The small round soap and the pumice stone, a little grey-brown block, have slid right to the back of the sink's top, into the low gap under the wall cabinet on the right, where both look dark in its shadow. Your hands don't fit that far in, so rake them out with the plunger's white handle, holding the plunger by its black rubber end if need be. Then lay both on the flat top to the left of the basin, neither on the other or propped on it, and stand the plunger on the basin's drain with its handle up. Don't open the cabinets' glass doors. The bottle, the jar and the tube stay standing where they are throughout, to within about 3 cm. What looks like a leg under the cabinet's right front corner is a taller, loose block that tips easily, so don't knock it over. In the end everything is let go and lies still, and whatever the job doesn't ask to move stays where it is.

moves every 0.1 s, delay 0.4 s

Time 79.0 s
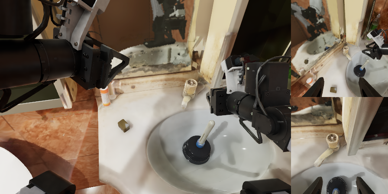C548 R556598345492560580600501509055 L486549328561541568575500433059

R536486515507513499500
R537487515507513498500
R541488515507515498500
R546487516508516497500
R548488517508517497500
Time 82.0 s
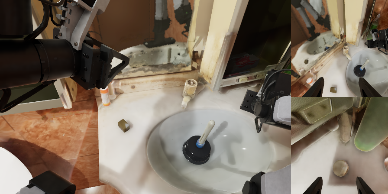C548 R601622357541563566586497450055 L486549328561541568575500433059

R502500500502501502500
hold
hold
hold
R498501501
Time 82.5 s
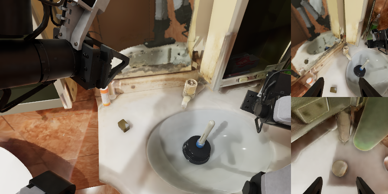C548 R601622356541563566585498448055 L486549328561541568575500433059

hold
hold
hold
hold
hold
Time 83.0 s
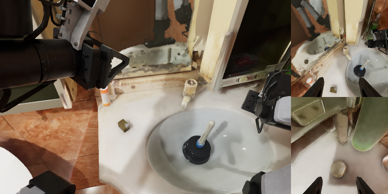C548 R602622356542563566585499447055 L486549328561541568575500433059

hold
R505496512506500498500
R509492523511499497500
R508491522511499497500
R509495519508499497500
R509498517506500497500
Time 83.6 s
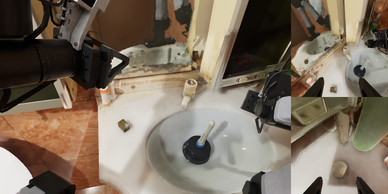C548 R602622357541563566585500448055 L486549328561541568575500433059

R508501514503500498500
R507502512502500498500
R507497512503500497500
R507498511503500498500
R506499508501500498500
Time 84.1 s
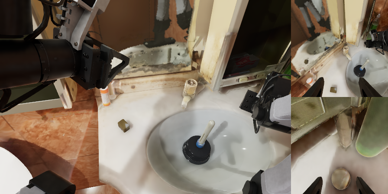C548 R603626360541560569585502448055 L486549328561541568575500433059

R505498506500500499500
R504497505499500499500
R503498503
R502502501497500500500
R502502500497500500500
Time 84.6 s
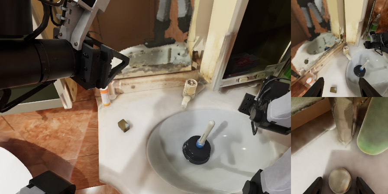C548 R604630361541561568585501448055 L486549328561541568575500433059

R502502500497500500500
R502502501497500500500
R502502501497500500500
R501502501497500500500
hold
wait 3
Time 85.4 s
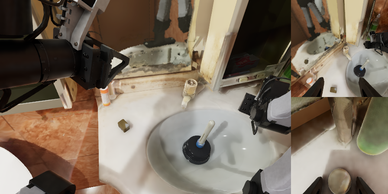C548 R604630361541561568585501447055 L486549328561541568575500433059

hold
hold
hold
R500499500500500499494
R501499500500500499494
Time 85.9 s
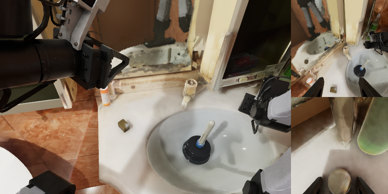C548 R604631361540563566585501448055 L486549328561541568575500433059

R501499500500500499489
R500499500500500500489
R500499500501500500489
R500499501501500500489
R500499500501500500489
R500499500501500500489
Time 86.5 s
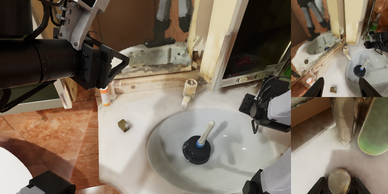C548 R604631361540563566585500448044 L486549328561541568575500433059

R500499500501500500489
R500499500501500500494
R500499500501500500494
R500499500501500500494
R500499500500500500504
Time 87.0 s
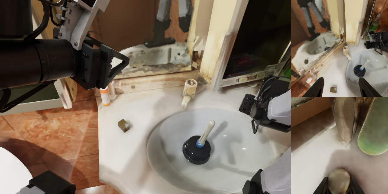C548 R604631361540563566585500448035 L486549328561541568575500433059

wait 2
R496502487493501502500
R491505474486502504500
R488496473486501504500
R487486475489501503500
R483475481493498503500
R477469485496495505500
R464463486498488506500
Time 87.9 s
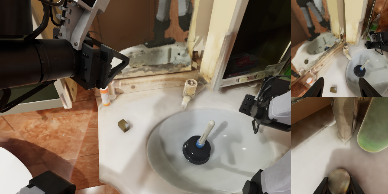C548 R603630359539566564586499448035 L486549328561541568575500433059

R453459486500482507500
R445460483501477506500
R442464481500474504500
R442469482501474501500
R443473483501474499500
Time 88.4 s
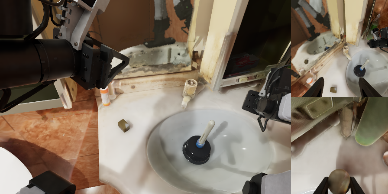C548 R597618354535568564588500452035 L486549328561541568575500433059

R445477486503476498500
R449481488503479497500
R460487491502484498500
R462490491502485497500
R462490490503486496500
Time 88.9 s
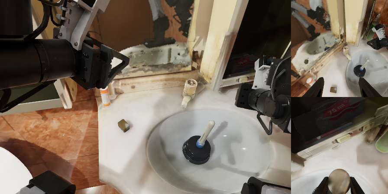C548 R578601350514562577598503480035 L486549328561541568575500433059

R467491491503489496500
R467491491504490496500
R468494491504492496500
R469494492504493496500
R469495491505495497500
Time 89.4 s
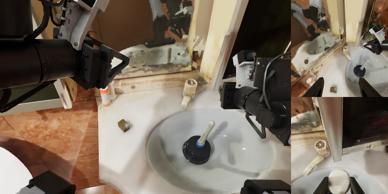C548 R560595348496556583600501504035 L486549328561541568575500433059

R469496492506497498500
R469496493506497499500
R470496493506498501500
R469498493505499502500
R465503491504498503500
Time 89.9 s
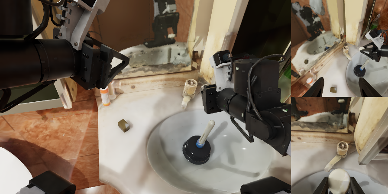C548 R544593346485553583598495521035 L486549328561541568575500433059

R478503495503501503500
R481505495502501503500
R479504494501501503500
R471504490501498504500
R468505489500497504500
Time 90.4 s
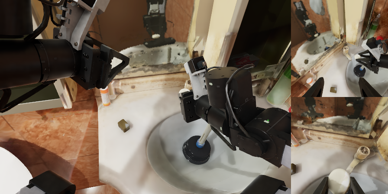C548 R527593341474549583594494533035 L486549328561541568575500433059

R469505490500497505500
R468505489500497505500
R466504489500496505500
R465503488500496505500
R465502489500496506500
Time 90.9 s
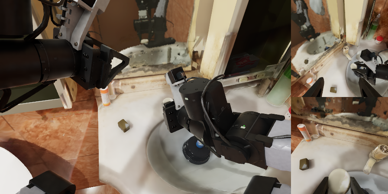C548 R515598337468551579591495540035 L486549328561541568575500433059

R463500489500496506500
R462497490499496507500
R460495490499496508500
R459497489499494508500
R457502488498492508500
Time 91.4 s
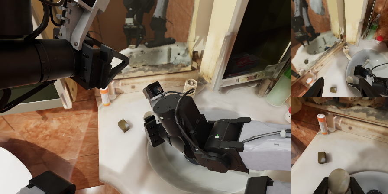C548 R502605330459555572586498551035 L486549328561541568575500433059

R461502489498492508500
R464506492499492508500
R466508494499492508500
R471513498500493507500
R476516500501494505500
